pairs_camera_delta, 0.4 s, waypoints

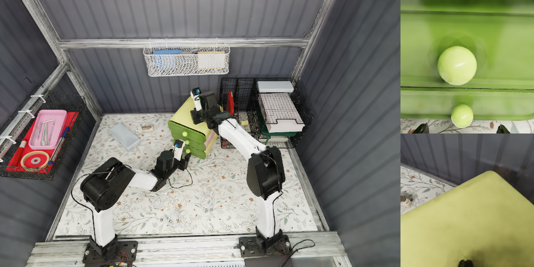R -20 -106 901, -38 -25 89, 89 -36 28, 0. L -79 96 960, 43 -43 79, 89 35 -30, 53. Camera 877, 0 -63 -78

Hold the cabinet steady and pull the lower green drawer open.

R: position x=-1 y=+12 z=+9 rotation rx=-2.8 ry=+0.3 rz=-1.1 grip=+1 | L: position x=-2 y=+10 z=+16 rotation rx=+0.9 ry=+0.0 rz=+0.5 grip=+1
